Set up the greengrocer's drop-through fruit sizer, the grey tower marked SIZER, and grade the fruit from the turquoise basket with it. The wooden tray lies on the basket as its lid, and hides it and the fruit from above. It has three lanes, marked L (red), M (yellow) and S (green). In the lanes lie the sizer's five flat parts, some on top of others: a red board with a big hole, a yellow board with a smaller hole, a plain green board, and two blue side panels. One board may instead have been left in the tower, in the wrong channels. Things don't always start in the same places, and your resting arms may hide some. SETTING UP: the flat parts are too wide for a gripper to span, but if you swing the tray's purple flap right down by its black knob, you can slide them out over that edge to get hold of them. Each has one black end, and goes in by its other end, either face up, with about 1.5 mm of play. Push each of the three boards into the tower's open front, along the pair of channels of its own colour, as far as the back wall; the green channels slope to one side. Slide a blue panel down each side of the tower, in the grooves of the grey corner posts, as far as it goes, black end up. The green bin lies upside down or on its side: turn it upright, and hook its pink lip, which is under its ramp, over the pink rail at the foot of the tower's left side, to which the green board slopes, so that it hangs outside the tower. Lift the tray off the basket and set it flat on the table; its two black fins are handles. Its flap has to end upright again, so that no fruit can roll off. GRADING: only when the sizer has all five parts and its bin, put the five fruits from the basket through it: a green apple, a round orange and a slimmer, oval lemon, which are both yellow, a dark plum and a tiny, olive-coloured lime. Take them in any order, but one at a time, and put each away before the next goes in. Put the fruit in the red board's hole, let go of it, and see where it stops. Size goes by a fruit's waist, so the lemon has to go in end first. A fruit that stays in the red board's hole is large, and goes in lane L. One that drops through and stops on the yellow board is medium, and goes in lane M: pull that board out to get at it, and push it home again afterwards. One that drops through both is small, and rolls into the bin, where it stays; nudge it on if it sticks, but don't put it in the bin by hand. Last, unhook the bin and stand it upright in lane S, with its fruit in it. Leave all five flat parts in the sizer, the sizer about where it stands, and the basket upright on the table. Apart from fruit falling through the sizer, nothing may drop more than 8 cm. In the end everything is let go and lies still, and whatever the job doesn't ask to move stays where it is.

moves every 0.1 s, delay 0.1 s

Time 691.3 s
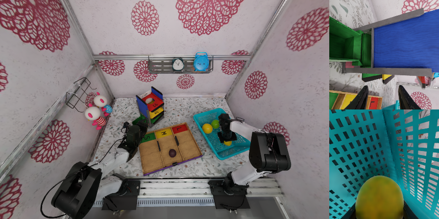C550 R619695336540592501591460505053 L472663356517530594529407524048

R496462506505500500500 L505503501502500497500
R495448508505500500500 L505508501501500497500
R495443509505500500500 L504511500
R495444503 L504513498499500498500
R495447496499500501500 L505513497500500498500
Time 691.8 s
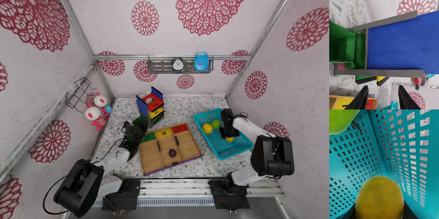C550 R619684339540591505591459504053 L473661358518525595525405520048

R495446493 L505513497
R486448496500499503500 L506513498500500498500
R477452497503497505500 L505511498
R470457497504495506500 L505512498500499498500
R463464500508494509500 L505513498500499498500
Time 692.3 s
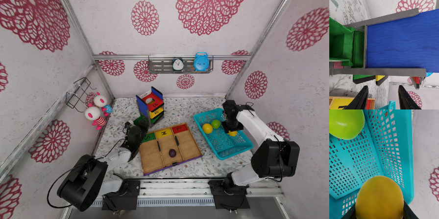C550 R616666341539592506591460507053 L474662359519521596522404517048

R457470503511493511500 L506513498501499497500
R456476505512493512500 L506513498
R454476508514493513500 L506512498501499497500
R453475511515493513500 L505510499502499497500
R455474512516493513500 L505511498501499497500
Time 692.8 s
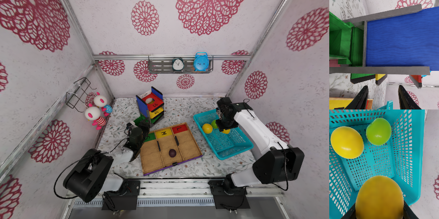C550 R601660342530594517593468516053 L476663359519517597518403514048

R453472515517493514500 L505511498501499497500
R452471517518493515500 L506510498502500496500
R453471517518493515500 L505511498501500497500
R452470518519492515500 L505512497501499497500
R451468518519492516500 L506509497502499496500
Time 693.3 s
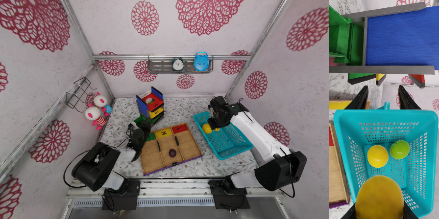C550 R585655345516594531594476523053 L478664360520513597513401510048

R452468518519492515500 L506510497502499496500
R451467518519492516500 L505511498501499497500
R449465518519492517500 L505510498502499497500
R451465518519492517500 L505509498502500497500
R450463518519491517500 L506510498501500496500
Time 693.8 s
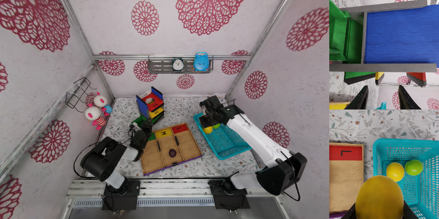C550 R570652349502590543594483531053 L480665361519508598509401507048

R449461518519491517500 L506509497502500496500
R450461517519491517500 L507509497502500496500
R448461517519491518500 L506510498502500496500
R448460518519491518500 L506508498502499496500
R449462518518491518500 L506507499502499496500
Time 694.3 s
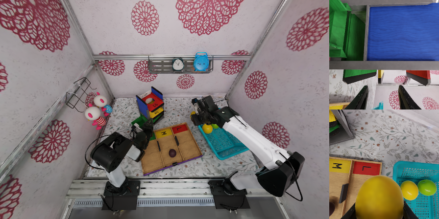C550 R553646354484581556591490541053 L482667361520503598503400503048

R448463518518490518500 L505505498
R447464518518490518500 L503504499
R448467517517490517500 L503503499
R447468516516489517500 L503506499
R446469516516489516500 L503507499
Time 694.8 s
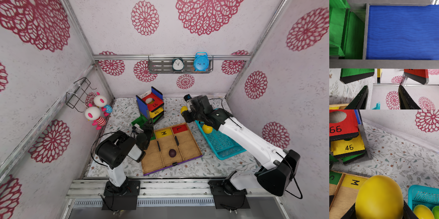C550 R536639358467568566587495549053 L483667361519499598500400500048

R448469515516489516500 L503507499
R447467514517488516500 L502505499
R446463514518488517500 L501504499
R448461513518488517500 L500503500
R447462515517488516500
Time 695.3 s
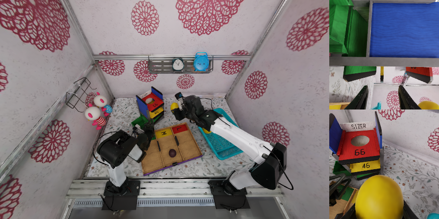C550 R522636362454556569582498557053 L483668361519501598500400501048

R447460517517488516500
R447456519517488516500
R448456522516490515500
R450458524515491513500
R457461521513493512500
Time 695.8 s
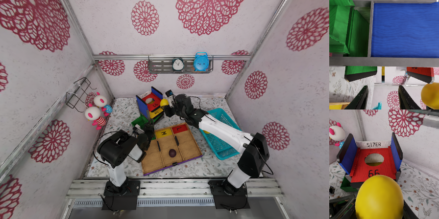C550 R503634371441542569576499565053 L483669361519501598500400501048

R460468523510494510500
R461472525509495508500
R464472523508495507500
R465478523506496506500
R465482523505496505500
